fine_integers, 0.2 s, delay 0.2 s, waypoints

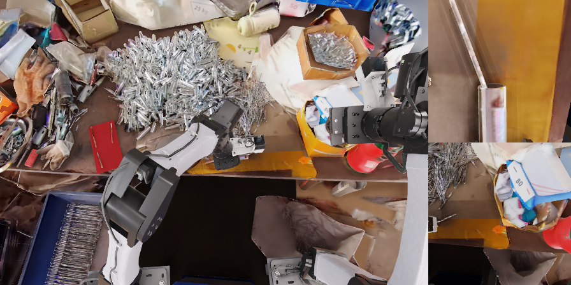R 278 -285 316, 48 -2 -88, -2 -100 2, 92. L 323 -64 15, 0 -35 -94, -100 -6 3, 33. Camera 34 10 841, 39 -2 -92, -7 -100 0
27792,-28527,31561,30259,-220,7650,9200,32275,-6424,1486,20901,-19536,3442,3264

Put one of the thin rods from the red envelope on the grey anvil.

27789,-28526,31566,30258,-220,7652,9200,32762,-3479,6412,21196,-19621,3351,3378
